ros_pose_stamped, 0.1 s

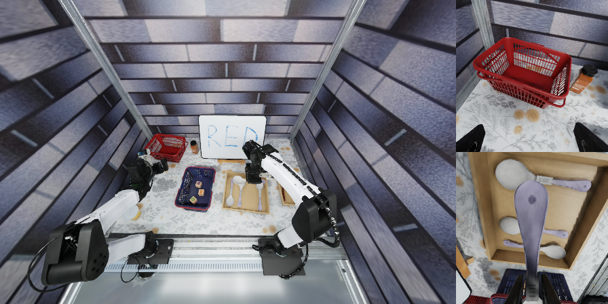R 276 -172 166, 6 10 -99, -100 -2 -6, 20. L 393 342 175, 91 11 -41, 17 -98 12, 95. Camera -50 -58 799, 63 0 -77, -1 -100 0
right_pose: {position: {x: 0.2760, y: -0.1722, z: 0.1664}, orientation: {x: -0.713, y: 0.699, z: 0.012, w: 0.055}}
right_gripper: {position: 0.0204}
left_pose: {position: {x: 0.3931, y: 0.3419, z: 0.1754}, orientation: {x: 0.833, y: 0.101, z: 0.545, w: 0.003}}
left_gripper: {position: 0.0946}

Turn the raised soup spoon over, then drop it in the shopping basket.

right_pose: {position: {x: 0.2747, y: -0.1499, z: 0.1888}, orientation: {x: -0.727, y: 0.665, z: 0.037, w: 0.166}}
right_gripper: {position: 0.0000}
left_pose: {position: {x: 0.3901, y: 0.3189, z: 0.2068}, orientation: {x: 0.811, y: 0.139, z: 0.554, w: 0.127}}
left_gripper: {position: 0.0893}
